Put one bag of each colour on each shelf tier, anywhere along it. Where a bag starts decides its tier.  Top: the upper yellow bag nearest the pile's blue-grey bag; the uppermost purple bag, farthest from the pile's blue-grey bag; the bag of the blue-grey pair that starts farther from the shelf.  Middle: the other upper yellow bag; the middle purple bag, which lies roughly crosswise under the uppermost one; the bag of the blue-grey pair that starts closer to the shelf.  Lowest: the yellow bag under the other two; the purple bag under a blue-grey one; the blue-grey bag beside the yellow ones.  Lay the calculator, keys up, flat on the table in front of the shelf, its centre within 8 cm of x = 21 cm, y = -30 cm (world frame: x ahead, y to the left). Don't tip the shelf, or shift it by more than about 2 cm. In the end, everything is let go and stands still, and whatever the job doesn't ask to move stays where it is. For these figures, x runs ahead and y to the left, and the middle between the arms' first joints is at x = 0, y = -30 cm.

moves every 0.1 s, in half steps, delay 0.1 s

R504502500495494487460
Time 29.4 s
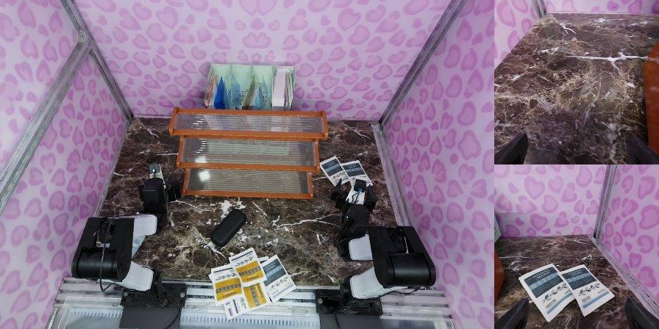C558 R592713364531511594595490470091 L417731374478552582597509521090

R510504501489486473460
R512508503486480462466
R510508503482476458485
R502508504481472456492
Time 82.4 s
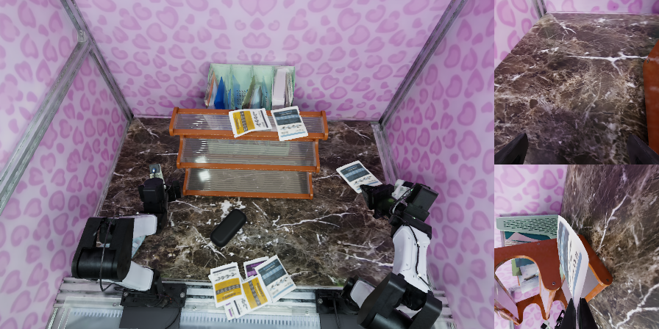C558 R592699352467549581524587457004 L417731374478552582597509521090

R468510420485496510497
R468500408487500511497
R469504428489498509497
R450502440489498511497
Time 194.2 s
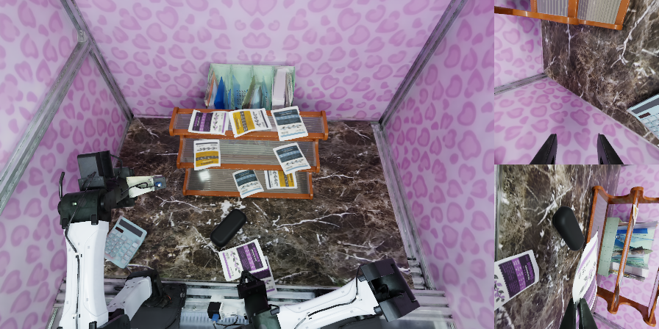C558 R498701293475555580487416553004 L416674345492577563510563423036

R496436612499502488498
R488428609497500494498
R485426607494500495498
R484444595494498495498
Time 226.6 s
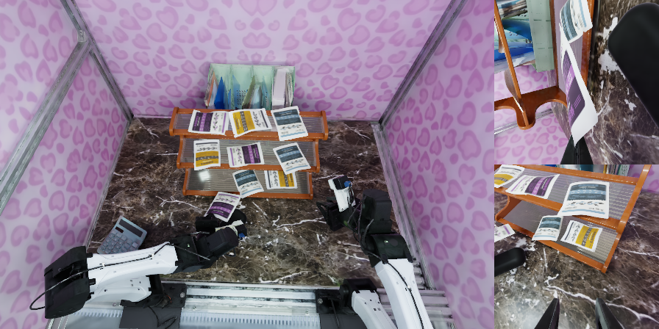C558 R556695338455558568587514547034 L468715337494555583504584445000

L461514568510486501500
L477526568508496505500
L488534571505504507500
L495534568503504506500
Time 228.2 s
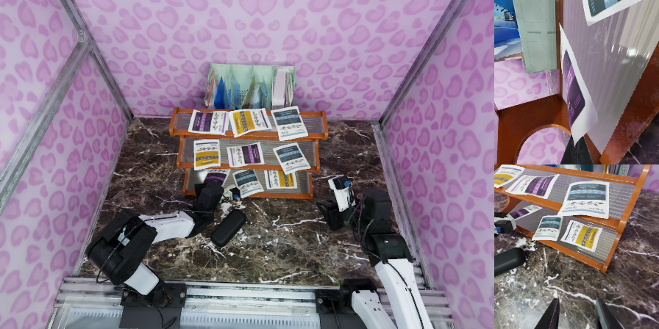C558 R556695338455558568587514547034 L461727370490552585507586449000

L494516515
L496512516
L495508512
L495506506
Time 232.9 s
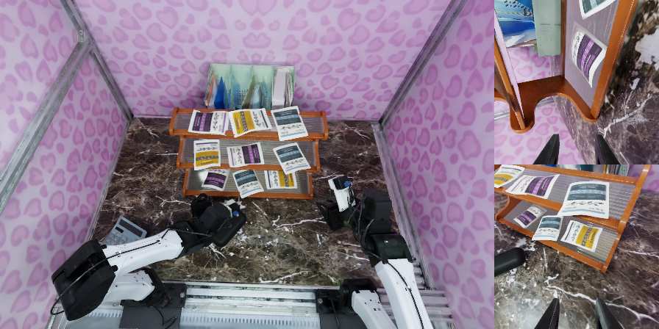C558 R556695338455558568587514547035 L460716349484550585510586451032

L434512459500464504500
L423516452499458506500
L434512459499464506500
L428510454501462506500
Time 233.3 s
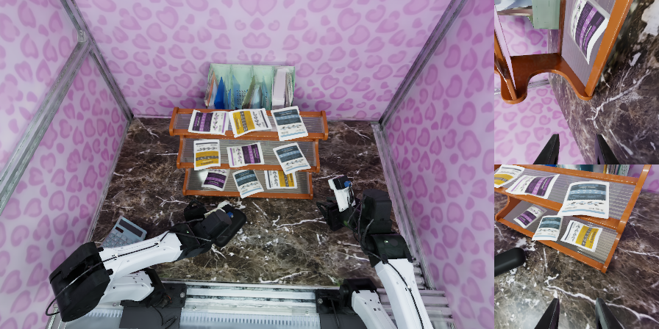C558 R556695338455558568587514547035 L452717343471550581519586453032

L419512449501456506500
L432512457499464508500
L423512452499462510500
L415510445499458510500
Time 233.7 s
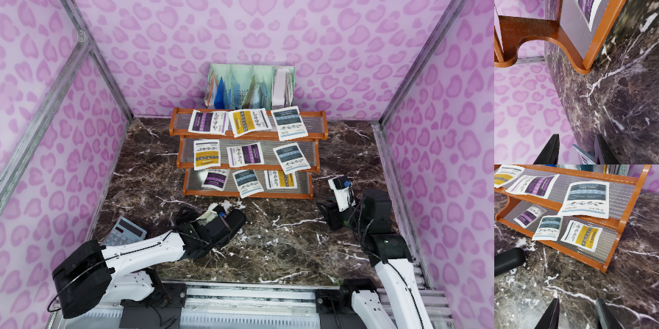C558 R556695338455558568587514547035 L444719338457550575528586458032

L428508454499466512500
L425508450499462512500
L417506445499458512500
L431502452499466512500
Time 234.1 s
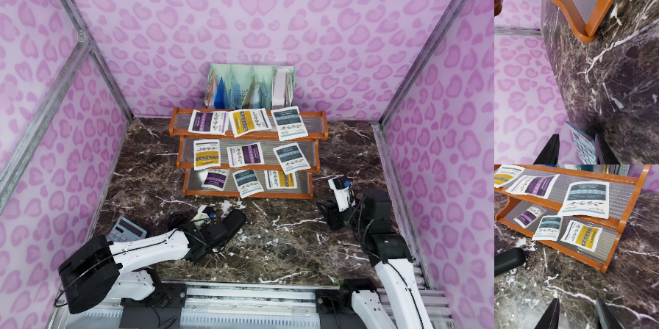C558 R556695338455558568587514547035 L437720332446550567535587464032

L423504446497462512500
L416506439495458512500
L425508446493464511500
L420510441491462513500
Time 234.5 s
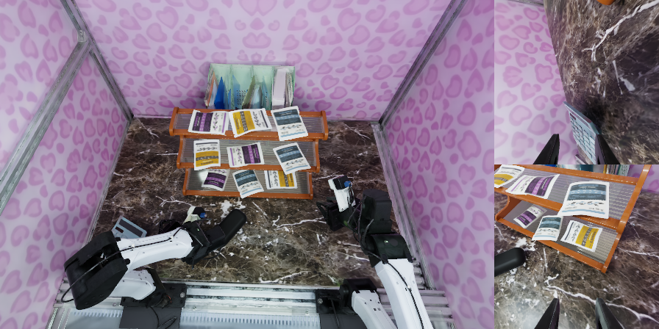C558 R556695338455558568587514547035 L428720327434548557542587475032

L420510439488464515500
L418510437486464517500
L435506447484474516500
L443502452484476514500
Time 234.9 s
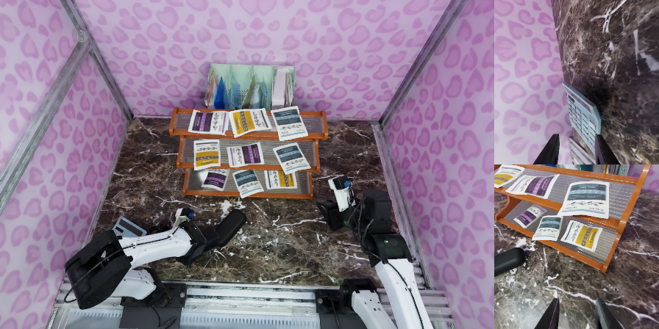C558 R556695338455558568587514547035 L421722322426548547546587483032

L447502454484480514500
L445502454484480516500
L449500454484482516500
L452498459484484514500
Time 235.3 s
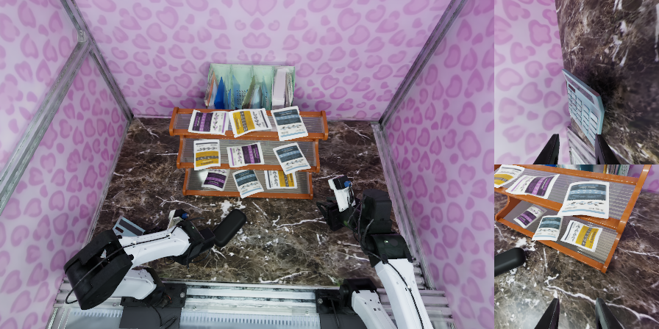C558 R556695338455558568587514547035 L418722319423549542547587486032

L454498459484484514500
L454498459484486514500
L456498459484486514500
L460496462482488514500
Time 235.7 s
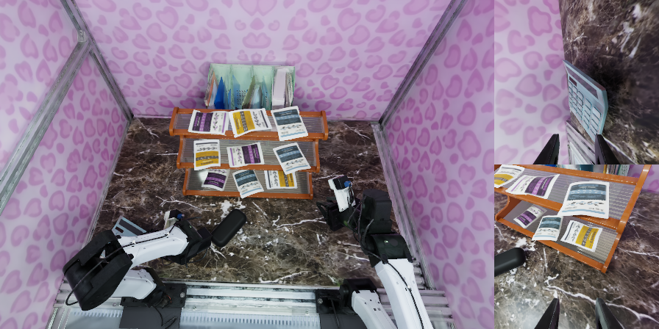C558 R556695338455558568587514547035 L414723317421548537548587490032

L465496466482490514500
L469496469482494514500
L471494471482496514500
L473494471482496514500
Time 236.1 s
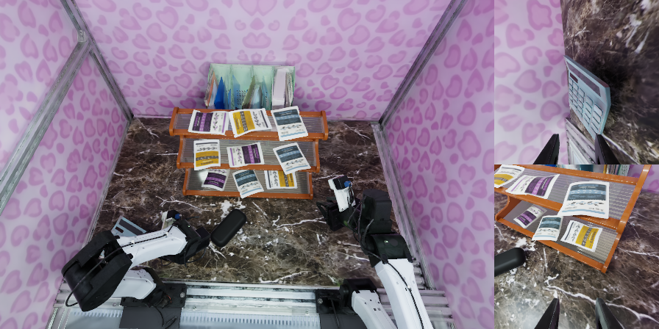C558 R556695338455558568587514547035 L414723317420549535549587491032

L473494471482496514500
L477496473485496512500
L484496482489498511500
L491496489493498507500
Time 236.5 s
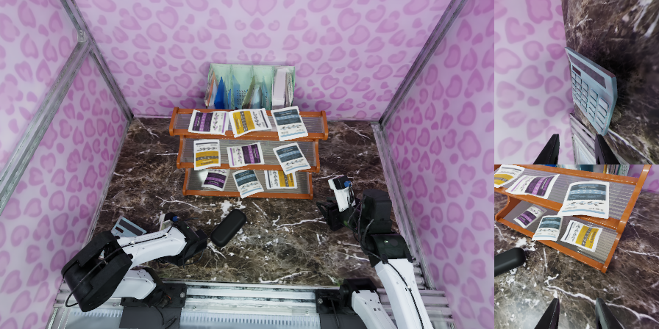C558 R556695338455558568587514547035 L411723314417547531545588487032

L496498496
hold
hold
hold
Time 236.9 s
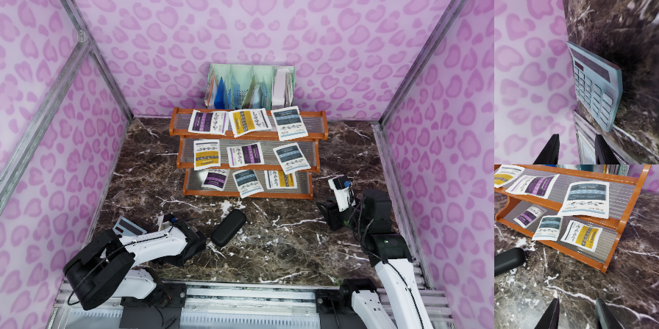C558 R556695338455558568587514547035 L410722313416545530543589485032

hold
L494530501
L486558499500496498500
L482580500
L489584509507498495500
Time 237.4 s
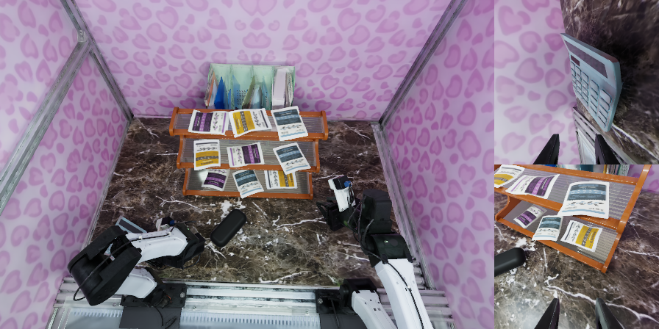C558 R556695338455558568587514547035 L406728310413544524541590483032

L498580520511502491500
L503566525513504491500
L507552529515506492500
L507540529515506494500
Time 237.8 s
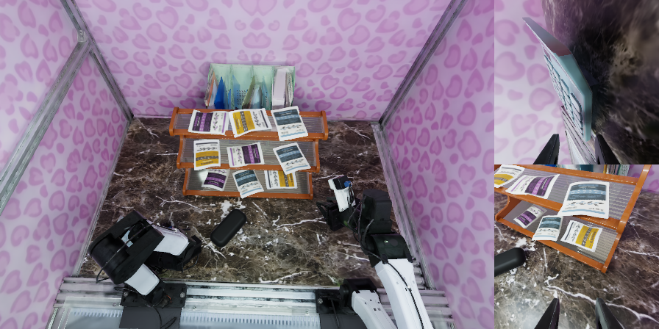C558 R556695338455558568587514547035 L404738309413545521542589483032

L499526530513506495500
L491516529511506495500
L491516527511504491500
L495516528511506489500
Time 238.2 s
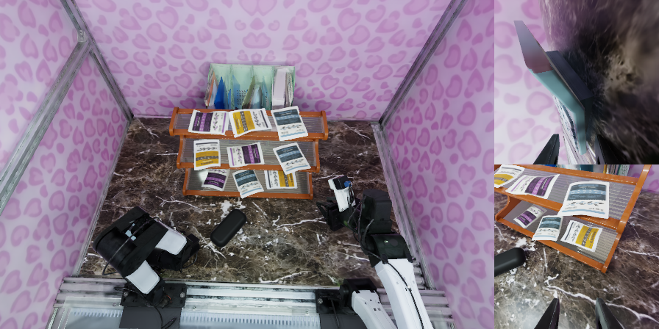C558 R556695338455558568587514547035 L401740310413543522540590484032

L499516528509506491500
L499516526507506491500
L497516526507504491500
L501516524507504489500
